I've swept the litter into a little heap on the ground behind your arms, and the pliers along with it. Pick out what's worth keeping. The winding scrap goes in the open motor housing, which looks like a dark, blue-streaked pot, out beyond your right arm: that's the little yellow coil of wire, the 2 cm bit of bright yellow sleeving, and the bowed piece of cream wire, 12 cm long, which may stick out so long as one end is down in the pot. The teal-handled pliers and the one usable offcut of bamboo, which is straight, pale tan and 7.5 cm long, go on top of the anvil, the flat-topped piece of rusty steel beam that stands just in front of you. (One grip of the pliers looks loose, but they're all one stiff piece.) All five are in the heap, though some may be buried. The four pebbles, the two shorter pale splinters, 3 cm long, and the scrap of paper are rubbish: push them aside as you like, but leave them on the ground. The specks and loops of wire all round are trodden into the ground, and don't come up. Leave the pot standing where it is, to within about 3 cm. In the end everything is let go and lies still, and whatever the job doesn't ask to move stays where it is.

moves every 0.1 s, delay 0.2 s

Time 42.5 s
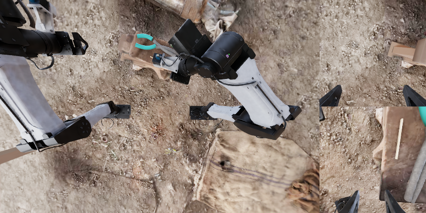C592 R516614278465593514525495597040 L418607306503589546600496501094

R510500460498498502500
R509502461498498502492
R507502462498498502492
R508503462497498501495
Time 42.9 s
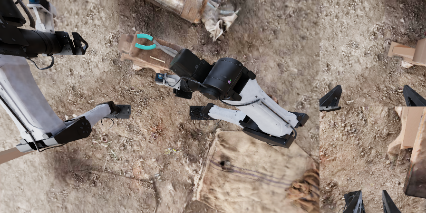C592 R518617263466594508518499598029 L418607306503589546600496501094

R507503462498499501491
R507504463497499500492
R507505463497499500500
R506505464497500500500
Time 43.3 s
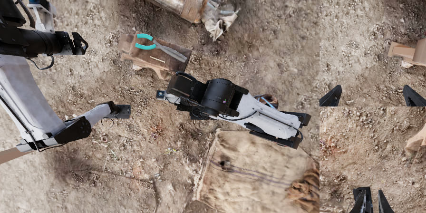C592 R520623249470596500511504599017 L418607306503589546600496501094

R505505464498500500500
R504505465498500500500
R504505466498500501500
R504506466498501502500
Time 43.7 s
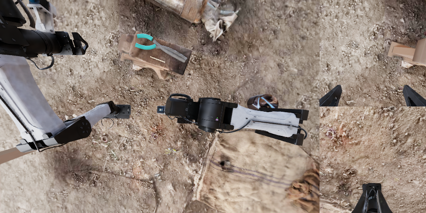C592 R523628235477597494505507600017 L418607306503589546600496501094

R503506466498501502500
R501506465498501503500
R500506465498501503500
R499507465498501503500
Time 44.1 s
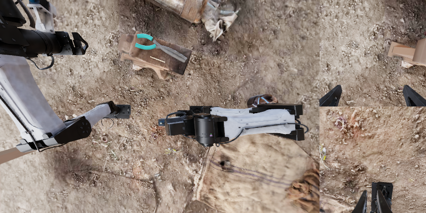C592 R525634222482598490499509600017 L418607306503589546600496501094

R498507465498501502500
R497508464499501502500
R496509463499501502500
R496509463499501502500
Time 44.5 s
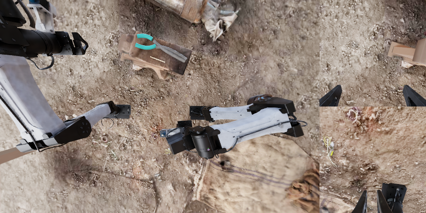C592 R527639210485598489494511599017 L418607306503589546600496501094

R495509463499502502500
R495509463499501503500
R495509461499501503500
R495509461499500503500
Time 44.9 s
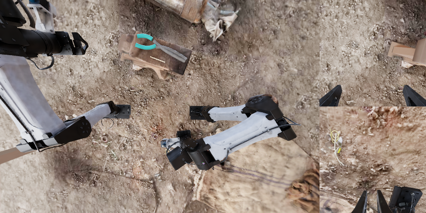C592 R530646195490599489489510599017 L418607306503589546600496501094

R495509460499500503500
R494508459498500504500
R492506457498500504500
R490503456497500505500
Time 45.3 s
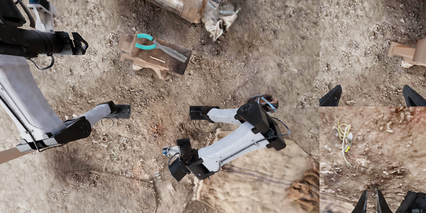C592 R533654184495599491484508598017 L418607306503589546600496501094

R489503454497500505500
R490505455497500505500
R491505458497500505500
R490500468497501505500
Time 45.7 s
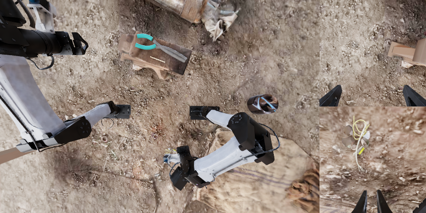C592 R534660171497600492481507598017 L418607306503589546600496501094

R489501479496502506500
R487503486496503506500
R488506490497502505500
R491509493498502504500
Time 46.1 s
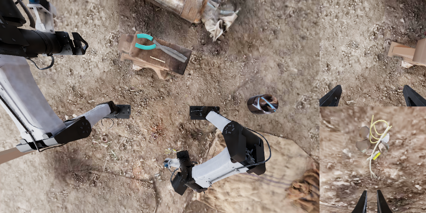C592 R534665164496600491480508598017 L418607306503589546600496501094

R492507494498501504500
R492503494498501504500
R491502493498501504500
R491502494498501504500
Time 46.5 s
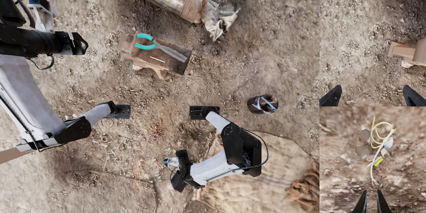C592 R534669164496600491480508598017 L418607306503589546600496501094

R492503495499501504500
R493501495499501504500
R493498495499501504500
R492495496499501504500
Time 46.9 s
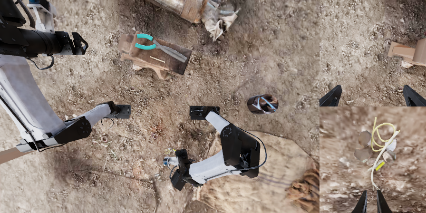C592 R534672163495599491480508598017 L418607306503589546600496501094

R492494497499501503500
R492494497499501503500
R492494497499501503500
R493494497499501503500
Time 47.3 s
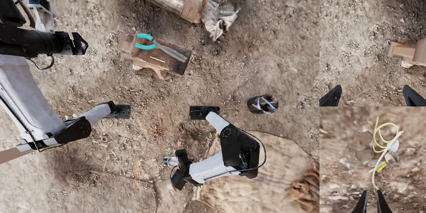C592 R534673163495599490480508598017 L418607306503589546600496501094

R493494497499501503500
R494494496
R496495497
R498496498
